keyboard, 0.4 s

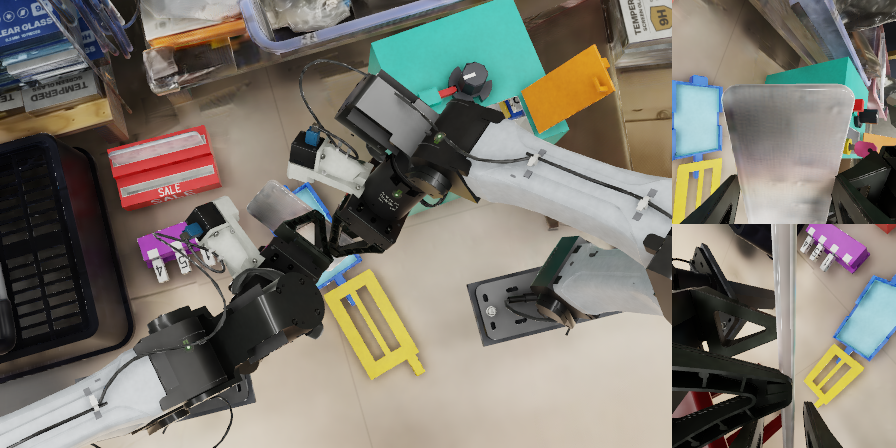R 6 879 133, -52 76 -40, 33 61 72, 30. L -41 882 139, 32 62 72, 54 -74 40, 66. Camera 1157, 0 99 17, 100 0 0

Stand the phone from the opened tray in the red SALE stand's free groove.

R> x30 L> d1 r1 w1 x42
